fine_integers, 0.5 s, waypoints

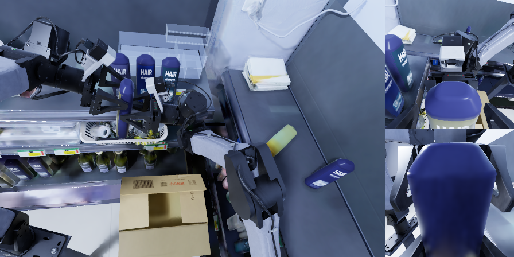R 344 164 206, -30 95 11, 93 32 -17, 57. L 353 172 259, 26 -92 -28, -93 -32 17, 86. Camera -1 2 698, 58 -4 -82, 21 -96 20
34398,16445,20634,-10010,-11536,-8839,5723,35280,17159,25917,17163,-10718,11244,8568

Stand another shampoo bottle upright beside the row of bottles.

34389,16438,20594,-9999,-11541,-8850,1640,35335,16970,25958,17127,-10812,11388,8586
